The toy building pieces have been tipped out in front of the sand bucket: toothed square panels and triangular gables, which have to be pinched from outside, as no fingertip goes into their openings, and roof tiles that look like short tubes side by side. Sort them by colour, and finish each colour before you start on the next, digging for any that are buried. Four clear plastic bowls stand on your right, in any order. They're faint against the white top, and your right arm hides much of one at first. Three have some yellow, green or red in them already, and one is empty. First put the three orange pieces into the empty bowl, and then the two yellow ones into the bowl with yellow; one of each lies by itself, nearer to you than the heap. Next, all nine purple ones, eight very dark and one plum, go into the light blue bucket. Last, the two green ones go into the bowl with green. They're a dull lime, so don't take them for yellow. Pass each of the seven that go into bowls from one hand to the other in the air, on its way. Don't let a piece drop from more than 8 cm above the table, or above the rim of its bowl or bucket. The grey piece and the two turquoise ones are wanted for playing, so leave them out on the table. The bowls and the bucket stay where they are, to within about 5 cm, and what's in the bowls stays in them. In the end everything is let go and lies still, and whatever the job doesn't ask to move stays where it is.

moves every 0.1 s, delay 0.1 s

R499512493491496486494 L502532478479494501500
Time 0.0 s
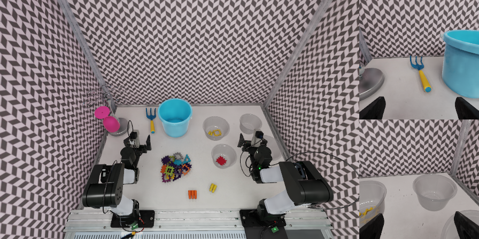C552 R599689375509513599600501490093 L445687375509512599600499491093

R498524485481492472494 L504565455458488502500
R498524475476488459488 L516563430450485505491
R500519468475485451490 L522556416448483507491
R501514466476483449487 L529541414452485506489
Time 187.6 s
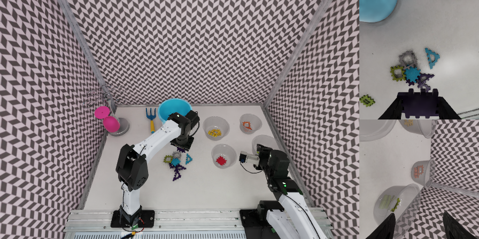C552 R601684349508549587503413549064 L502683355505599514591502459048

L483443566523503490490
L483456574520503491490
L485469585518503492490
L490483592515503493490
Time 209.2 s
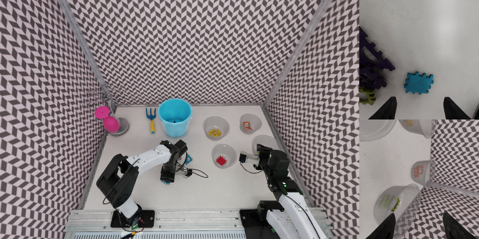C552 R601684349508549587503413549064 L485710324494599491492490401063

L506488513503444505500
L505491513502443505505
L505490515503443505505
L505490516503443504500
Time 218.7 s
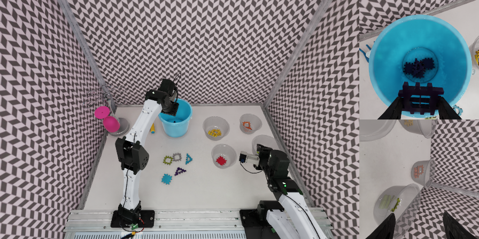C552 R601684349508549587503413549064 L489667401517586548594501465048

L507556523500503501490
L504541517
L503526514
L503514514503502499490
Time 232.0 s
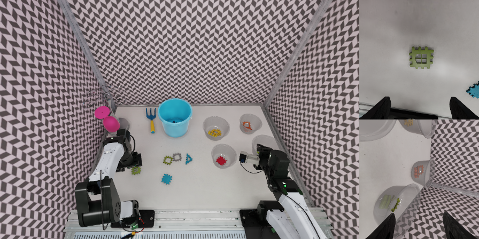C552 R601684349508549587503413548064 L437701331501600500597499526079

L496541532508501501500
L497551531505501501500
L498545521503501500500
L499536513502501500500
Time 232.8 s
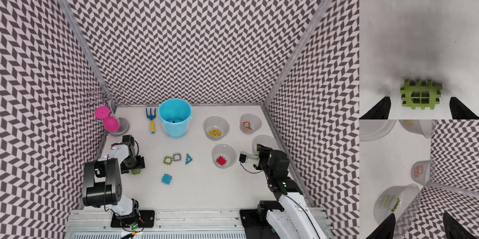C552 R601684349508549587503413548064 L436721336501600499597499526079

L500504503
L500504503
L500504502
L500504502
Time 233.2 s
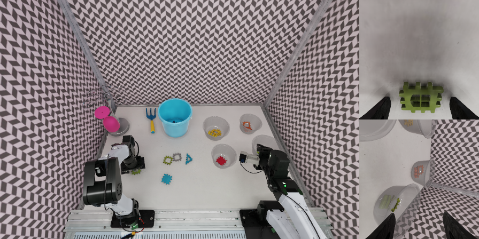C552 R601684349508549587503413548064 L436722336501600500597499526079

L500503501
L501502500
L501502500
L501502500500501500460
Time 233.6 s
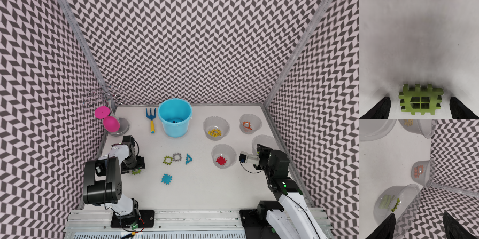C552 R601684349508549587503413548064 L436722336501600500597499526079

L501502500500501500460
L501502500500501500469
L501502499500501499485
L501502499500500499485
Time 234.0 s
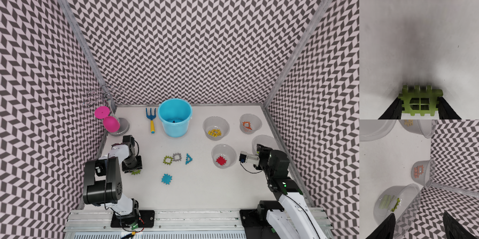C552 R601684349508549587503413548064 L436722337500600500597500526048

L501502499500501499485
L501502499
L501502499
L501502499
L501502499
L501502499
L501502499
L501502499
L501502499
L503493492496498499490
L504484484493497498490
L514471485492492497490
L524459491493487496490
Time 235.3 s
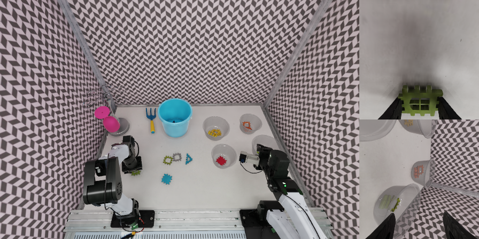C552 R601684349508549587503413548064 L436721334501600496596500526048

L547459502495483495490
L567467505494480493490
L580476500490480491490
L582481497487479490490
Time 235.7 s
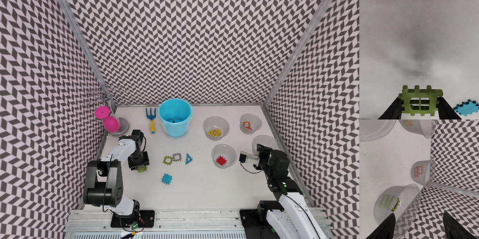C552 R601684349508549587503413548064 L451712336504600493594498534048

R482508488497490501500 L581483497485479491490
R464516475493479501500 L581483497485479491490
R444519462493468501500 L582484497484479492490
R431524453493460500500 L582485495482480492490
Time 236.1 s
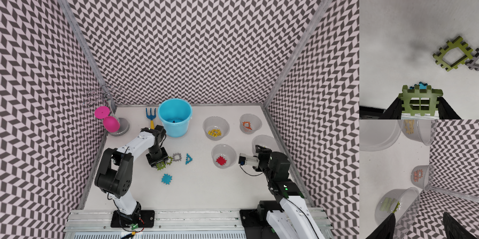C552 R596683346499548588499412548064 L477709338514598483589496546048

R428520454496459500500 L582487495481480492490
R431513458500462499500 L581488494479480493490
R428501471505468503500 L580489494479481494490
R426489482510474507500 L580489494479482494490
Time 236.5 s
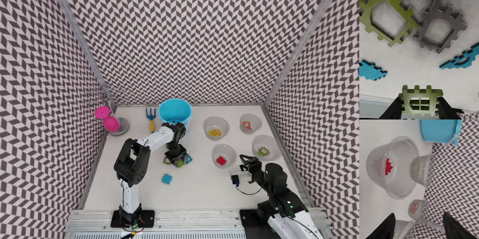C552 R572684333461544581481410539064 L503708340524593472582496558048

R423490501510485510500 L567490495484487495490
R422492519508496513500 L555492497488492495490
R428508526504500509500 L532492496491494497490
R435513526503501507500 L515492495493496499490
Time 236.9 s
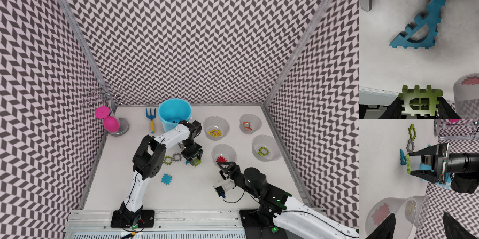C552 R545689328440544567471410532064 L524708341532588465576498565048

R453506525504501507500 L504492493494496500490
R463499524505500507500 L502492494495497500490
R470492525506500508500 L503492494495498500490
R474497524504500506500 L503492494496498500490
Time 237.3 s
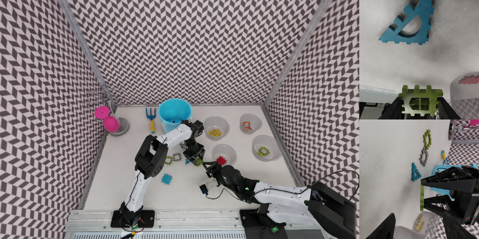C552 R532702333442550564465413536064 L526708341533587464575499566048

R482505519502500503500 L503493495496499500490
R487508516501501501500 L501496496
R491503510 L501498497
R493497507 L500500498
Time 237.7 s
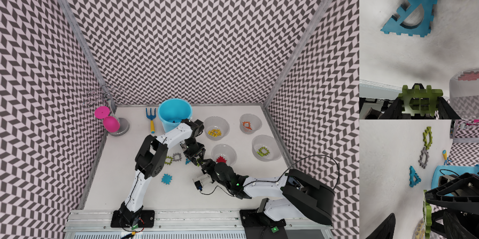C552 R528706338443551565466414537064 L526706340533586462574501567048

R495493505502499502500 L500501499
R495493505
R496495504
R496496503
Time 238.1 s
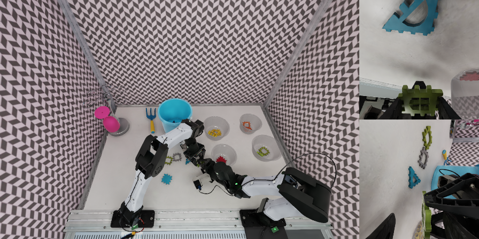C552 R527706339443550565466413537064 L526706340533586461574502567048

R497497502
R498499501
hold
hold
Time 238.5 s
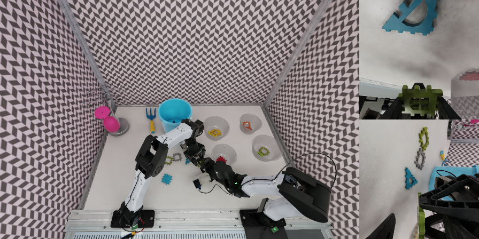C552 R526705340442549565467413536064 L526706340533586461574502567048

hold
hold
hold
R499499500500501500466
R499497501500501500466
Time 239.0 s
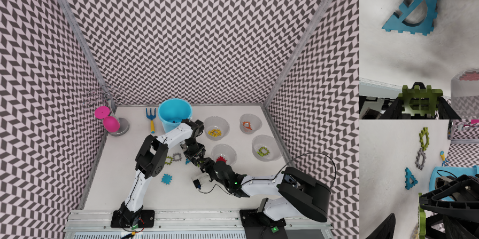C552 R526705340442549565467413536056 L526706340533586461574502567048

R499498501500501500460
R501499501500501500469
R502501499499501499481
R501500499
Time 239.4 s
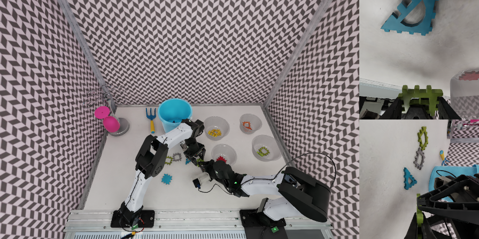C552 R526704340442549565468413537005 L527706340533586461574501567048

L498501498
L498501498
L498500498499499500520
L498500498499499500520
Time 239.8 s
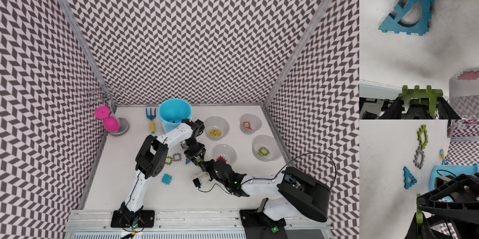C552 R526704341442549565468413537004 L527706340534586462574501567049

L491493502499499503516
L484485505499498506500
R515509486494501494496 L469482516506488513507
R530519473488501488496 L455483529513479520507
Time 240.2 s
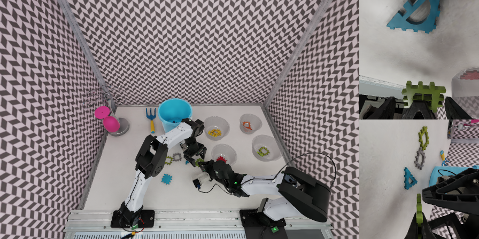C552 R526705340442549565466413536004 L525704340531586460574504568067

R541501468482503487496 L441489531519470525510
R548487467477506486496 L435488530523465527506
R553473480475512491496 L435489524525464526505
R557466492474517495496 L438492524526464524500
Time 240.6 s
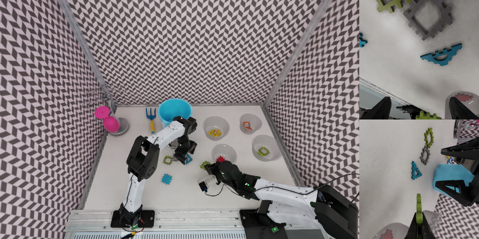C552 R534696334446557561462418543004 L509703345517596476553511584078

R569486502472522495496 L448495517521472518500
R574503504470523495496 L458495511516479513500
R577513504469524495496 L475494511513487507500
R575512504470524496496 L486493511510492503500
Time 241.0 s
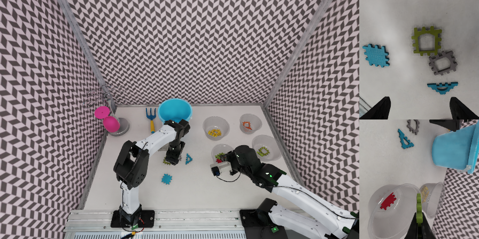C552 R555683340462568563476427565004 L494703345502600491530508595079

R573508505472524497496 L494492511509495501500
R572508506472524497496 L495492510508496500500
R574508505472524497496 L495492509507497500500
R574507505472525497496 L495491508507497500500
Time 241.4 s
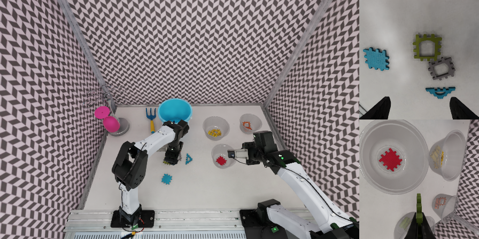C552 R582682347485583554499445583004 L492703346500600494526506596079

R574506507473526498496 L496492508506498500500
R573505509474526498496 L498495505504499500500
R571512515479525498496 L499499502
R567519519484523498496
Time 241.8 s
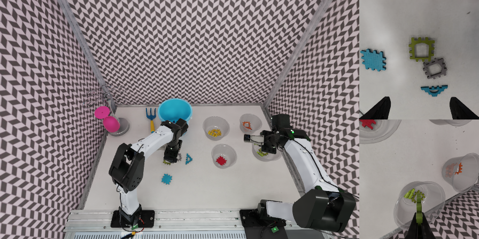C552 R607680356502593538524463590004 L492701348501600500525500597079

R548535517490516499496
R532546517495510499496
R515553510497506500496
R507559506498504501496
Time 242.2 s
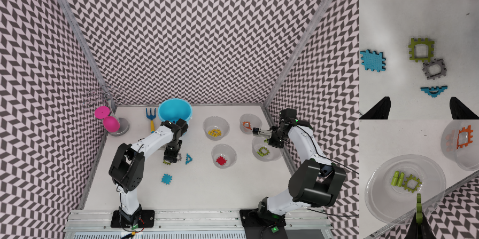C552 R622689362510595529537470588004 L491701348500600500524500597079

R502556496495503503496
R500551490492503504496
R500533491494503503496
R499521493496503503496
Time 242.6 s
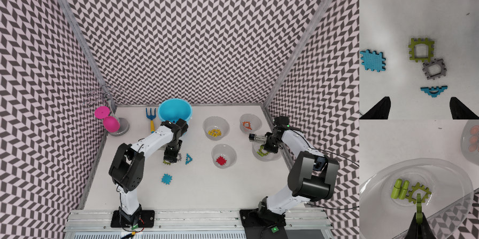C552 R623704362509597525537474589004 L491701348500600500524500597079

R499513494497503502496
R499512493496503502496
R499512491496503503528
R500511490495503503528
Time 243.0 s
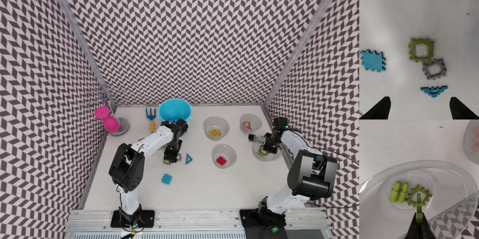C552 R623705363509596525538473589008 L491701348500600500524500597079

R496501482492502504520
R493489475489502504500
R492468475490501504500
R494448480494501503500
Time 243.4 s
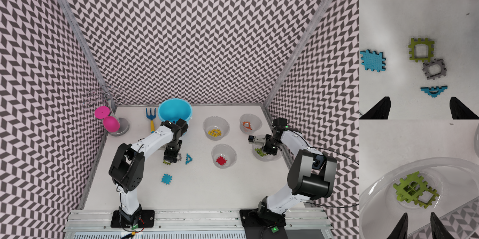C552 R622705359508598519539479590031 L491701348500600500524500597079

R498441493501501501500
R500444500505501499500
R499466497
R498484493
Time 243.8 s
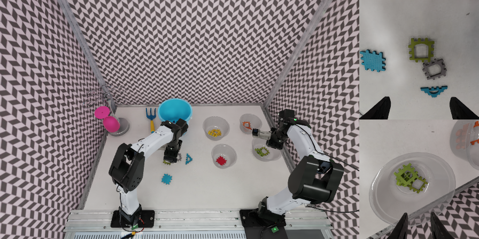C552 R622689361509597523539475589031 L491701348500600500524500597079

R498494491497501502500
R498495492
R499494495
R499494497
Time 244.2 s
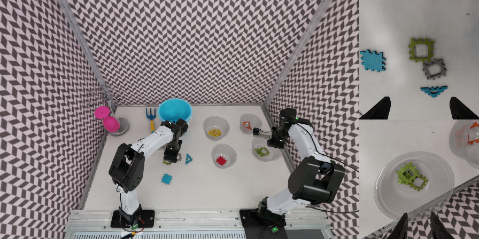C552 R622688359508597521539477589031 L491701348500600500524500597079

R500495499
R500497499
R499498500
R499498500
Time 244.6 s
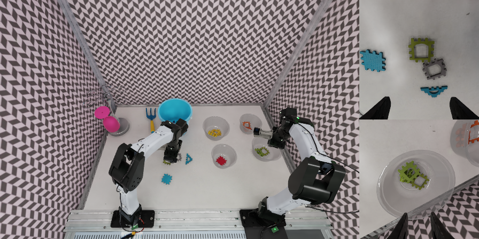C552 R622687358508598520540478589031 L491701348500600500524500597079

hold
hold
hold
hold
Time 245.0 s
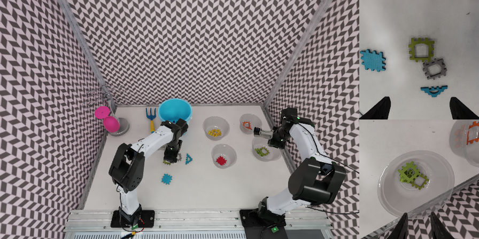C552 R622686358508597521540478589031 L491701348501600500524500597079

R495492512516495496513 L497511509502501496500
R490483523532490492512 L495522519504503492500
R478476515545485487523 L483537523504502491500
R470469511553482484517 L477544526505501492500
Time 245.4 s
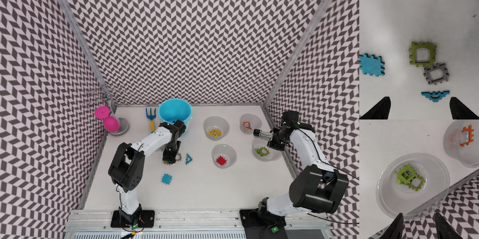C552 R620685358510593535537464586047 L489706349503600499524500597079

R464474501554483482513 L483542518504501495500
R463478496552485481500 L493537512503501498500
R465494492540487485500 L501529506501501499500
R470506489528489488500 L502523502500501500500
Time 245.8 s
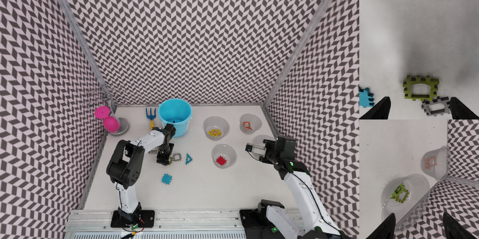C552 R606683351509565575515424564063 L481718351506600499521500598079

R486502497517495492500 L502515502
R497497504510499494500 L502510502
R505493509507502496500 L502506504
R505494509506502497500 L502505503
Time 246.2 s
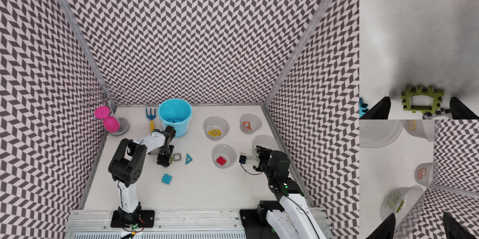C552 R599685347505551586506414551063 L481721351505600498521501598079

R504497507504501497500 L502505502
R504499506503501497500 L502505502
R503500505502501498500 L501505502
R502500503 L501504501
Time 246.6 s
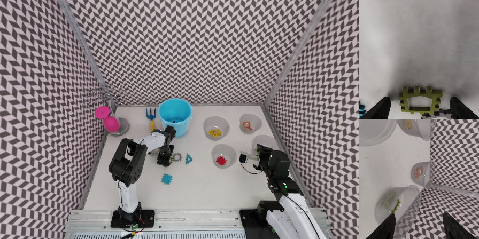C552 R600684348506548587504412548063 L481722352506600499521500598079

R502499502 L501504501
L501503501
L501503501
L501504501
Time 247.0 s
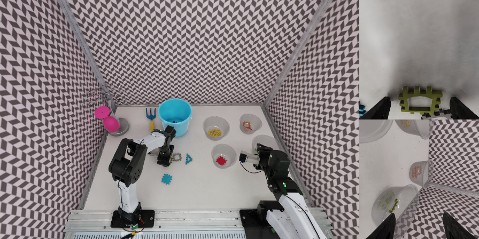C552 R600683349507547588504412547063 L481722352506600499521500598079

L501504501
L501503501
L501503501
L501504501
L501503501500501500460
L501504501500501500460
L500503499499501500469
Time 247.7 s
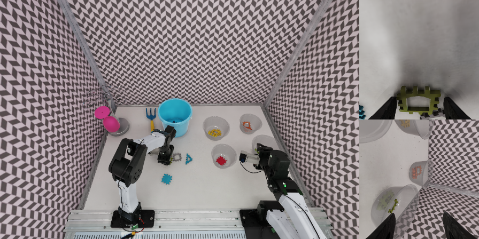C552 R600683349507547588504412547063 L482722352506600499522499598055

L499503499499501500485
L499503499499500501485
L500503499499500501485
L500503499
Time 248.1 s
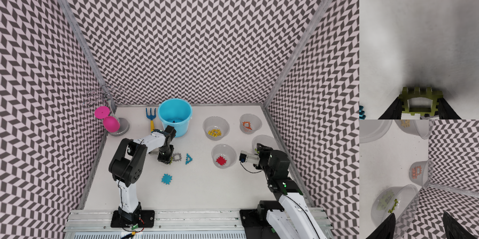C552 R600683349507547588504412547063 L482722352506600499522499597047

L499503499
L499503499
L500503499
L499503499
L499503499
L499503499
L499503499
R482508487497490500500 L498493492496501501490
R463516474493479500500 L496483484492501501490
R444518461493467500500 L513468479489507496490
R431513455496460500500 L533454478488513490490
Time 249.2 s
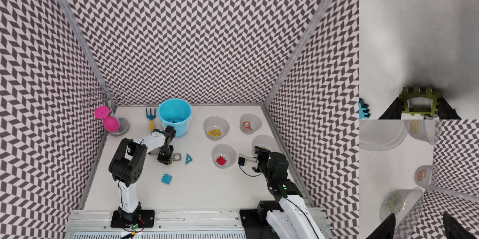C552 R596687345500550586499414550063 L481721350506600495523504597047

R427507457500459500500 L564451479489523481490
R428502460503461501500 L584457474488530475490
R427492472508467504500 L590471470486534472490
R425479483513473508500 L590482468485535471490
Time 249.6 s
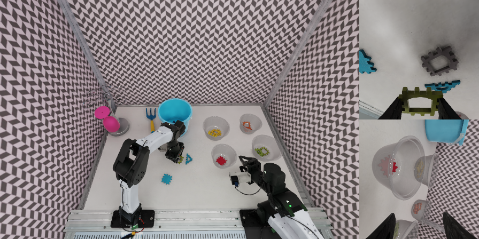C552 R573687332462547580479412542063 L501708346520597485546504589047

R420479501513484512500 L573490477489528477490
R418480519511495516500 L559493485493521482490
R425496527507500512500 L534492492496512489490
R431501528505500510500 L517491496498506494490
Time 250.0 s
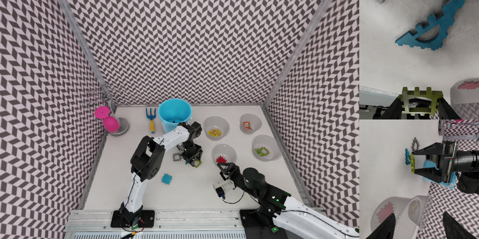C552 R546692327441547566468412534063 L524709340533589468570500571047

R448495527507500510500 L506490497498502497490
R457488525507499511500 L503490499
R463482526508499512500 L503491500
R468487526506500510500 L503492500
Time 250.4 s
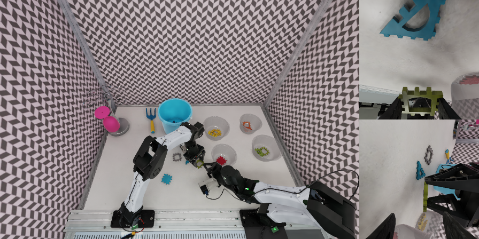C552 R533704333444553564463415537063 L526708339534588466573499569047

R476494521504500506500 L502494500
R481497518502500504500 L501496500
R485492512503499505500 L500497500
R487488509503499505500
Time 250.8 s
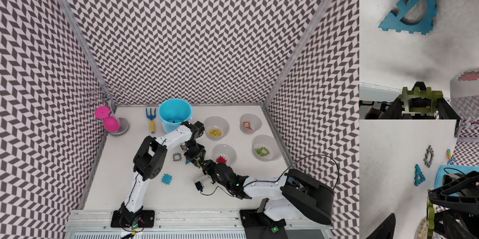C552 R529708338445553564463415538063 L527706339535587465573499569047

R488485506504499505500
R489485505503499505500
R490486505503499505500
R490487505503499505500
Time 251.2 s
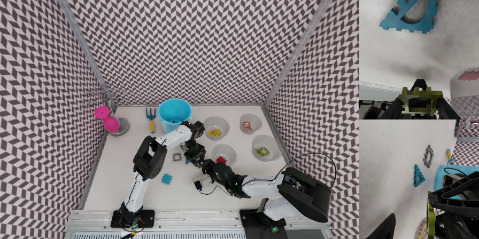C552 R528708339445553565464415538063 L527706339535587464573499569047

R491488504503499504500
R494493502502499503500
R497497500
hold
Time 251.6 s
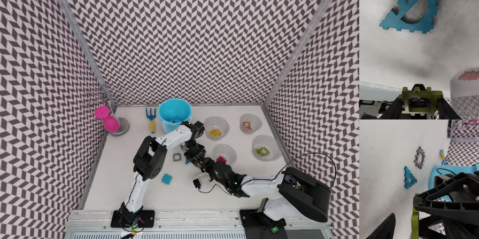C552 R526704340442548566467412536063 L527706339535587464573499569047

hold
R501502500
R501502500
hold
hold
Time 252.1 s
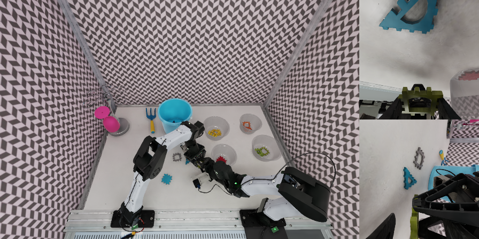C552 R526704340442548566467412535063 L527706339535587464573499569047

hold
R501503499500500499466
R502504498500500499466
R502504498500500499460
